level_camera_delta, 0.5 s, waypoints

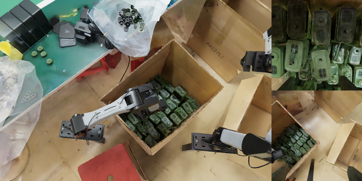R 440 611 327, 6 88 47, 100 -2 -9, 92. L 37 1210 291, -26 95 19, 67 4 74, 69. Camera 1487, 0 94 34, 100 0 0

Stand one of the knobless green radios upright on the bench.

R500500500 L514602505501497498499
